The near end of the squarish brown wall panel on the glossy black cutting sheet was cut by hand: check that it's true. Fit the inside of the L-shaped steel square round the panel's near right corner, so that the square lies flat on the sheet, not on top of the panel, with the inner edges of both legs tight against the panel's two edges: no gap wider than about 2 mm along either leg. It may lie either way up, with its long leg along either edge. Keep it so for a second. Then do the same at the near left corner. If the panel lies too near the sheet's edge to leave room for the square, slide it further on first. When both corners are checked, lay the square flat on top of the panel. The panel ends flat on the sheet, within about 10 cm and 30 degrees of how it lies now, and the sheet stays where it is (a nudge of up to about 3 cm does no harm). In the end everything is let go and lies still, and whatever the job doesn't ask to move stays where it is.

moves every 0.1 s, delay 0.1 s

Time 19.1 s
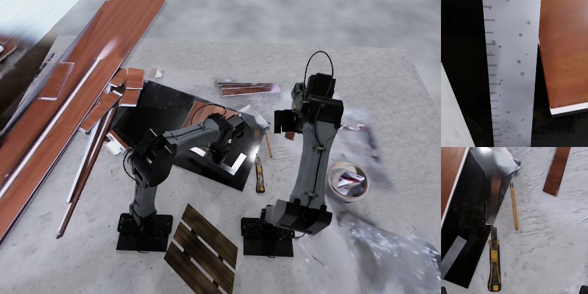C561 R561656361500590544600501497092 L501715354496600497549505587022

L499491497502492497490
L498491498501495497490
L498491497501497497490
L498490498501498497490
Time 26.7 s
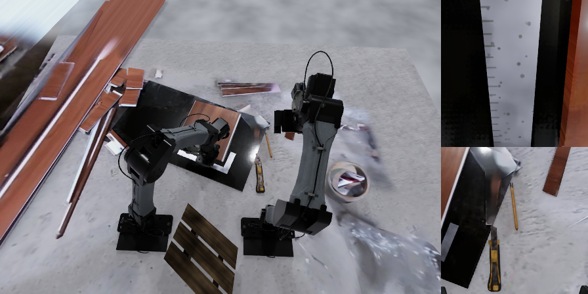C561 R561656361500590544600501497092 L493727359503600497540502592023

L489500501502498504490
L490500501502498504490
L490500501502498504490
L490500501502498504490
R500500500500500500460 L490498501502498504514
R500500500500500500460 L490497501502498504511
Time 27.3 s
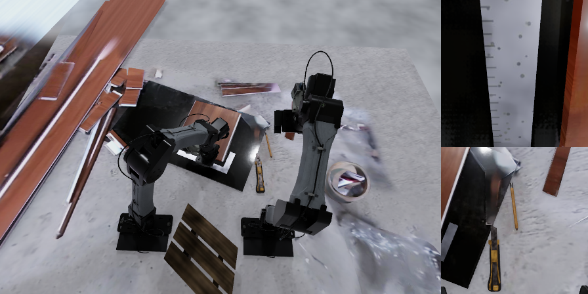C561 R561656361500590544600501497072 L492727359503600497539502592023

R500500500500500500462 L490482501502498504509
R500500500500500500480 L493467504503498503500
R500500500500500500491 L497459506504499501500
R493503499499497500500 L500451513507500496500
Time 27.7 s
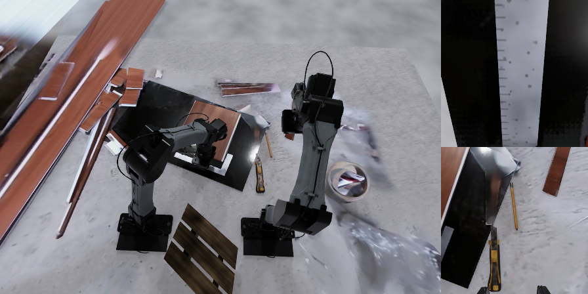C561 R561656361500590544600501497034 L486724357494599492538510592033

R487507498497493500500 L493448513508500494500
R483509497497491500500 L488452511507501495500
R478514496495488499500 L483457510507505496500
R473517495494485499500 L479461510507508496500
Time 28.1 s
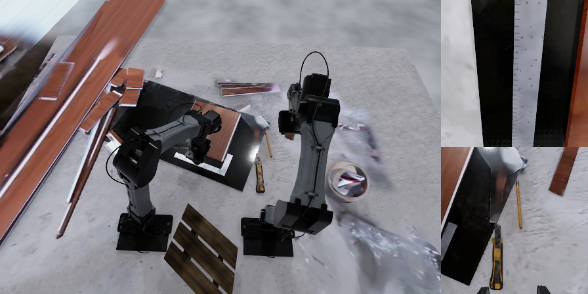C561 R557658361497591542600501504034 L480713358495600493536508593033

R473516494495484499500 L476464509507509497500
R474517494495484499500 L472467507507511498500
R473518494495484498500 L469470505506512499500
R474517494496484498500 L468473503505512499500
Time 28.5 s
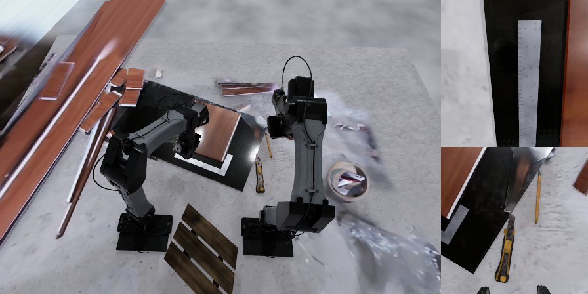C561 R548664360491594534598502520034 L469705360495600497541505591033

R474518495496484498500 L466476501505512500500
R475519495496484498500 L465478499504513501500
R476518496496484497500 L466479499504512501500
R477520496496484497500 L465480499504513501500
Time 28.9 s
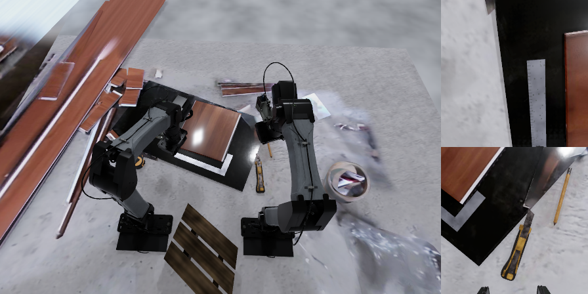C561 R540670358487595528593502536034 L457699361494600499547504588033

R476522496496483497500 L463480499504513501500
R478523496495484496500 L465481499504513501500
R478524496495484496500 L464481499505514502500
R478524497495483495500 L464481499504514502500
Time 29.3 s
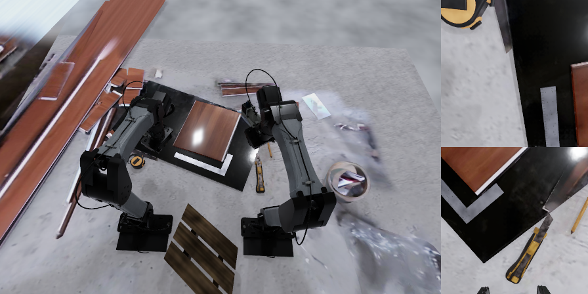C561 R532676357485597521586502551034 L444695362492600502553503585033

R479524496495484495500 L464482498504514502500
R479524496495484495500 L464482500504514502500
R479525496496484494500 L464481501505514502500
R480524496496484494500 L465480502505514502500
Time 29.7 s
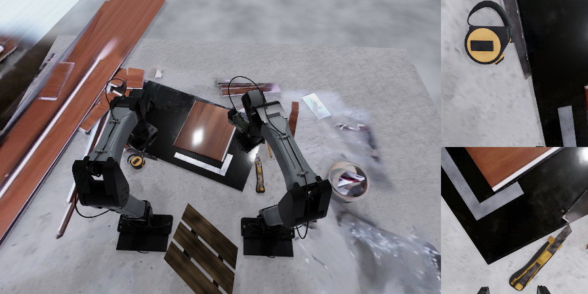C561 R524683356485598514577502564034 L430693361491600502559504580033

R481526495496484494500 L465478503506514502500
R481526496496483494500 L464476505507515503500
R482526496496484494500 L465475507509515503500
R480529495496481493500 L469475507509514503500
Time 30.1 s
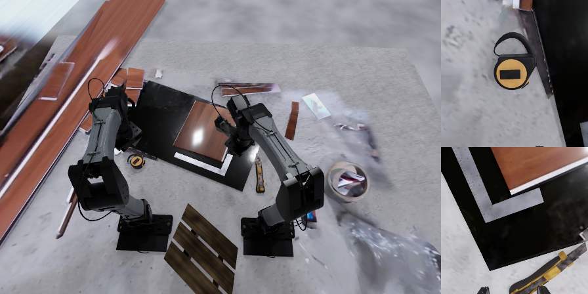C561 R517691355488599508565502576034 L416691359490599502565505576033

R479532495496480492500 L474477507508513502500
R484526495497484493500 L484478509508511502500
R488524496497485494500 L494481510508509501500
R490521497498487494500 L501484511507507500500
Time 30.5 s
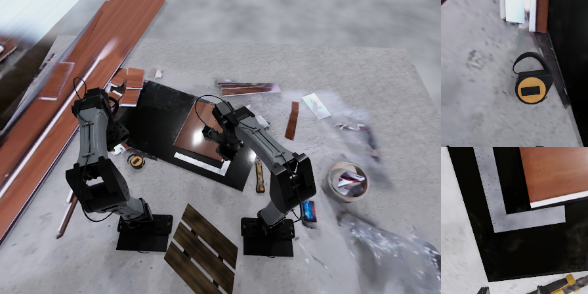C561 R510699354492600502552502586034 L409689359489599504571505570033

R489521496498487494500 L502485511507505500500
R491520495498488494500 L503485511507503500500
R495516497499491496500 L503486511507502500500
R497514498499492496500 L503486511507502500500
